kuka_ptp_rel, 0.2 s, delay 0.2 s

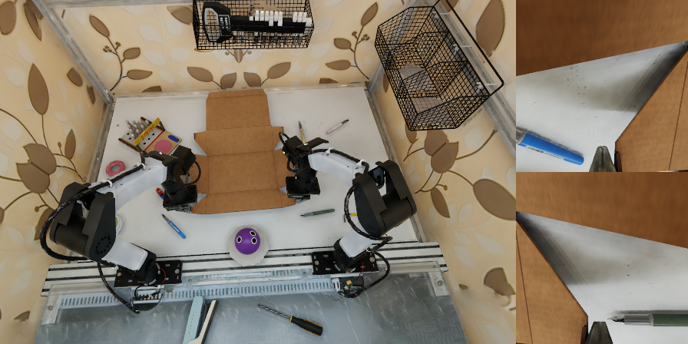R joints 26 92 57 -62 -9 26, 200 -180 46, -18 9 -98, -2 -100 -8, 0. L joints -25 89 53 -61 9 -28, 188 188 44, -18 -9 -98, 8 -99 8, 0. Camera -141 -33 889, 48 -2 -88, -6 -100 -1

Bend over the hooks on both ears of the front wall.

R: PTP_REL {A1 0.41, A2 0.07, A3 0.44, A4 -0.30, A5 -0.03, A6 0.36}
R: GRIP(0.5)
L: PTP_REL {A1 -0.44, A2 0.10, A3 0.39, A4 -0.17, A5 0.04, A6 -0.47}
L: GRIP(0.2)
